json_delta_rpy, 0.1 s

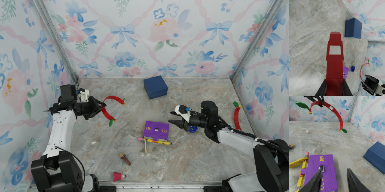R 314 -62 164, 34 89 -29, 94 -31 15, 41. L 348 278 206, 55 -53 -65, 27 -62 73, 23. Camera -119 70 881, 62 0 -78, 0 -100 0

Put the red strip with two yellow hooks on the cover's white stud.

{"right": {"rotation": {"roll": 0.1, "pitch": 0.1, "yaw": -0.1}, "grip": 0.46}, "left": {"position": {"x": 2.5, "y": -12.5, "z": 1.8}, "rotation": {"roll": -2.8, "pitch": 2.9, "yaw": -0.6}, "grip": 0.19}}
